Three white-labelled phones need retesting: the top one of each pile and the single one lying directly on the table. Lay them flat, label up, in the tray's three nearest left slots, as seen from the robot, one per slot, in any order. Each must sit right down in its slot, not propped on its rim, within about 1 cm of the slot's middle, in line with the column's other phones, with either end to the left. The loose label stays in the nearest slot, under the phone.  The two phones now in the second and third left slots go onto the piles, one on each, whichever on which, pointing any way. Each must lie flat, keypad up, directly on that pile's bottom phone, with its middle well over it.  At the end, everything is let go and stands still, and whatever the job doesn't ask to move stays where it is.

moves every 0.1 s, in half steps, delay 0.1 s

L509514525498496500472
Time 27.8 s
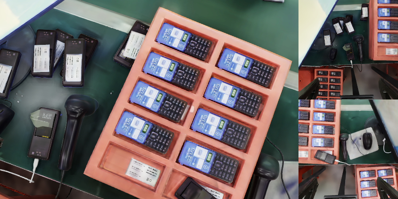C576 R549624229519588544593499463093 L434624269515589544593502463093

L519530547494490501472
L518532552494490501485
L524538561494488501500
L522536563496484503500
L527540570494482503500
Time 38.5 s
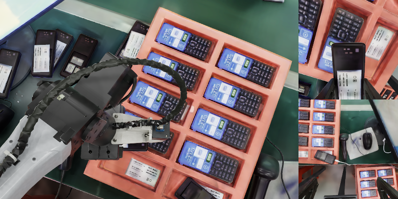C576 R549624230519588544593499463093 L481675272520598499494500400046

L517472452498534490490
L519472450498534490490
L516470456496526491490
L513474463496522491490
L510478468496520491490
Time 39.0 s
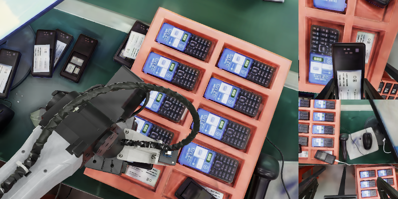C576 R549624230519588544593499463093 L484675267519598495476499403046

L509482470496520491490
L510486468496520491490
L511486470496520491490
L511486471496520491490
L512482477498514488490
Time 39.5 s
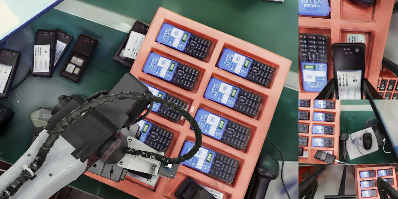C576 R549624230519588544593499463093 L485677264518598492465499406046

L511480482496508489490
L509478484496504491490
L510476486496504491490
L510476486496502491490
L510476486496502491490
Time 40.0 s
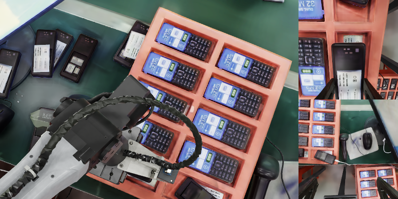C576 R549624230519588544593499463093 L485677263519598491461499408046

L508476488498502490490
L504478491499502492490
L503482493
L499492496
hold
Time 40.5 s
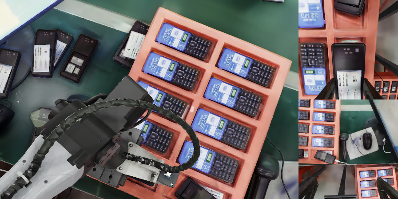C576 R549624230519588544593499463093 L486674261523597489460499408046

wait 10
L504508499
L507514497
L506522497
L505528495
L501532494
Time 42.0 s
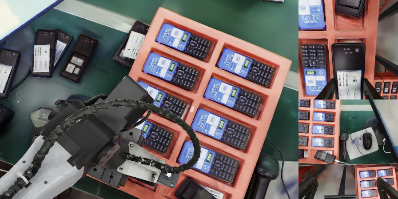C576 R549624230519588544593499463093 L487674262524597490460500408046

L499532494
L501532494
L499536494
L499532494
L499526494
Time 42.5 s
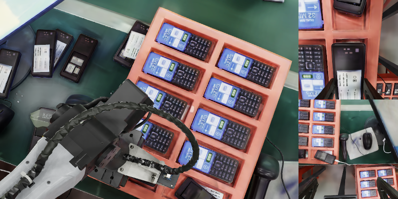C576 R549624230519588544593499463093 L487678261524597490460501408046

L501522494
L499522494
L499522492
L499522492
L497520493
